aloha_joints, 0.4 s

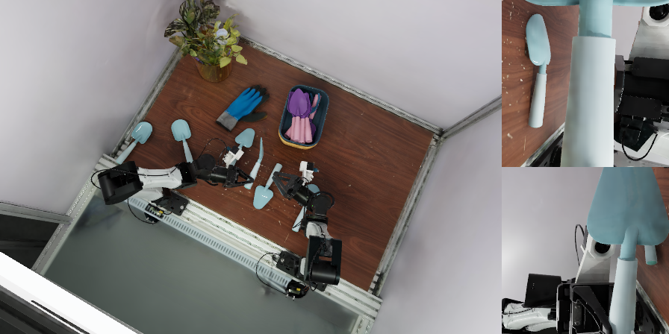R joints 19 88 19 72 -62 94, 242 -61 187, 16 99 -1, -2 -1 -100, 54. L joints -42 68 15 39 28 -84, 192 22 151, 30 -93 -23, 11 -20 97, 24. Camera -36 -100 1482, 20 10 -97, 46 -89 0
[-0.731, 1.195, 0.261, 0.675, 0.496, -1.468, 0.26, 0.332, 1.544, 0.330, 1.264, -1.089, 1.633, 0.58]

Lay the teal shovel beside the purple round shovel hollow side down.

[-0.730, 1.356, 0.254, 1.069, 0.550, -1.548, 0.18, 0.332, 1.544, 0.330, 1.275, -1.096, 1.633, 0.59]
